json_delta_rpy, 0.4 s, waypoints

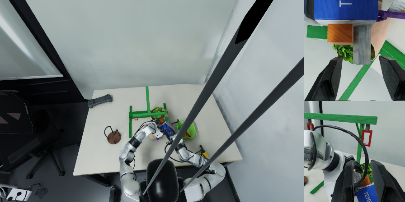R 308 -62 286, 90 42 12, 41 -91 8, 21. L 429 -5 170, 69 -31 -65, -22 77 -60, 49. Camera -59 41 1023, 62 -3 -78, -6 -100 -1

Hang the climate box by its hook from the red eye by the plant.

{"right": {"position": {"x": 0.0, "y": 0.0, "z": 0.1}, "rotation": {"roll": 0.1, "pitch": 0.0, "yaw": 0.0}}, "left": {"position": {"x": 19.6, "y": -7.1, "z": -19.4}, "rotation": {"roll": 0.8, "pitch": -0.8, "yaw": 0.6}, "grip": 0.61}}
